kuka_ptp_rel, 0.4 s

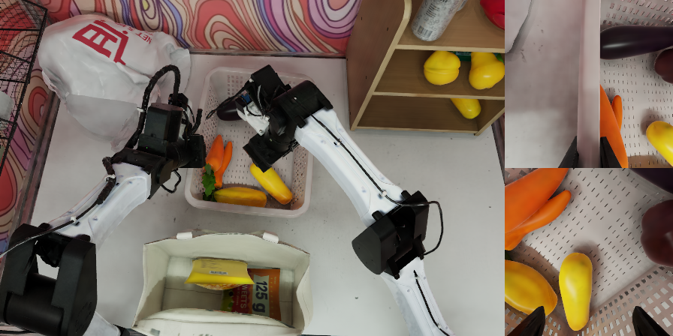R joints 38 144 145 -81 -2 -6, 411 15 107, 12 14 -98, 68 -73 -2, 71. L joints -14 100 62 -15 8 -16, 426 175 92, 55 -27 -79, -8 -96 27, 15. Camera 32 44 905, 39 1 -92, 4 -100 1

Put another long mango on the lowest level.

R: PTP_REL {A1 0.01, A2 -0.04, A3 0.11, A4 -0.16, A5 -0.01, A6 0.03}
R: GRIP(70.6)
L: GRIP(9.4)
